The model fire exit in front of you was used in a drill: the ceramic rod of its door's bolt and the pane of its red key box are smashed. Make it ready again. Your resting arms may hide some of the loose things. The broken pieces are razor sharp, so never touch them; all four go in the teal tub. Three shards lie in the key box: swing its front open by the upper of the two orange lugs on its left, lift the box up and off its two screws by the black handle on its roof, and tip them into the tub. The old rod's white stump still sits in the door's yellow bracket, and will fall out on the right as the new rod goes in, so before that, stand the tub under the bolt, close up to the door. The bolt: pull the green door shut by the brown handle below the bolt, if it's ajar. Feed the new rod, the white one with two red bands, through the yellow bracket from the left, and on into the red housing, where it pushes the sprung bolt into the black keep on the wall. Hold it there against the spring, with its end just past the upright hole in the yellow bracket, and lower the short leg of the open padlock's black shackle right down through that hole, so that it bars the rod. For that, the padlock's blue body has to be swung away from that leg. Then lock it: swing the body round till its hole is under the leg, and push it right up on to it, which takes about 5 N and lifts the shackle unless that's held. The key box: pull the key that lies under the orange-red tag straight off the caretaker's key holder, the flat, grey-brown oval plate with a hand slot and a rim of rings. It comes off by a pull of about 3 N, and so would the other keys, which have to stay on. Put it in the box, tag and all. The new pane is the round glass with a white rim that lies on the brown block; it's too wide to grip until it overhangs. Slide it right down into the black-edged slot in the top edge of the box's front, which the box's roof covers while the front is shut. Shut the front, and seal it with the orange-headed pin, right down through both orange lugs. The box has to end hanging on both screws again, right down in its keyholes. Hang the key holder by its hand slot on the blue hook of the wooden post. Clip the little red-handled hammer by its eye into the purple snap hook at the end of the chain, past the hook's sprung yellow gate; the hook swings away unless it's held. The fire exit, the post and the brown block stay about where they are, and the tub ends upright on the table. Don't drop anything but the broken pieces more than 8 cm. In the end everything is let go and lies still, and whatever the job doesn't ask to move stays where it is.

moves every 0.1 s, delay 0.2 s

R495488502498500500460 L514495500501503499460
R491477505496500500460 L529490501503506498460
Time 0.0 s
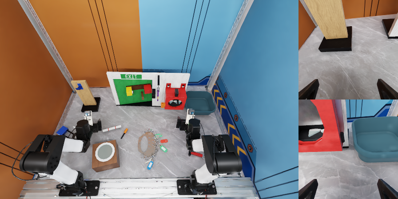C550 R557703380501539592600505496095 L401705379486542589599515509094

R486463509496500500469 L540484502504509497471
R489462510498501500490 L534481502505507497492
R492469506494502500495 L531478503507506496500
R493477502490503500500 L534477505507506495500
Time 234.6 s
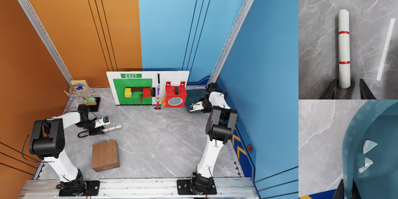C550 R591709399504597526490475596011 L421720365547587513525500403038

R500472471 L499506503
R501475471 L499506501
R502480470504501499500 L499506500
R502488471504500499500 L499506500
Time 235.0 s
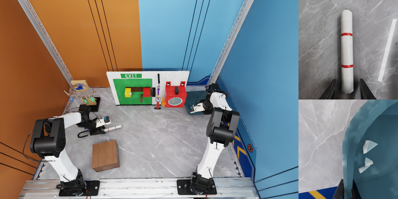C550 R590704389504598522491479597011 L421720366547587514526502403038

R501495465504500499500 L499505500
R502494480505499499500 L499503500
R503491483507499498500
R503491483507499498500
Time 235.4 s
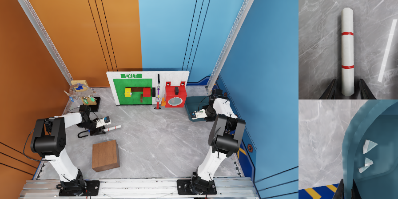C550 R589704374504598519493481598011 L421721366547587514527501404038

R502493472506499499500
R503493482506499499500 L499502499
R499493484506499499500
R495494482506499499500
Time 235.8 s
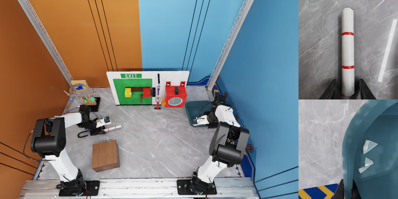C550 R590703363505598520494480598011 L421721366547587514527502404038

R492496472505499500500
R495495482505499500500
R488495488505499500500
R477497489505498501500
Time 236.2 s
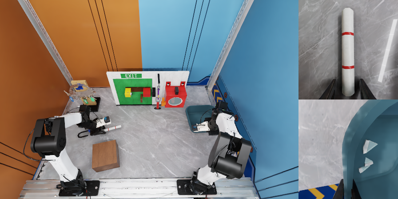C550 R587702353506597522495479598011 L421721366547587514527502404038

R468499482504499501500
R475497490504499501500
R473496498503501501500
R469498503502503501500
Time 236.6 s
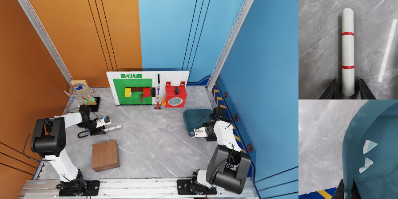C550 R579702346505597523492477597011 L421721366547587514527502404038

R459500502502503501500
R470499501502504501500
R473498503502506500500
R471498505502506500500
